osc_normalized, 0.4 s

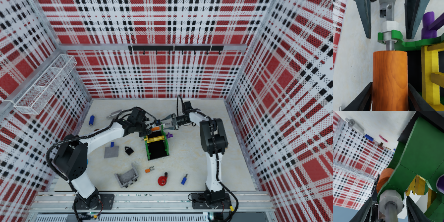R 398 -56 125, -11 96 -26, -82 -23 -52, 50. L 380 28 121, 47 -42 -77, -88 -22 -42, 48. Camera -124 -71 879, 65 0 -76, 0 -100 0

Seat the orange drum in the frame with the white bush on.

[0.003, -0.123, 0.027, -0.001, 0.012, 0.002, -0.09, 0.000, 0.000, 0.000, 0.000, 0.000, 0.000, 0.95]
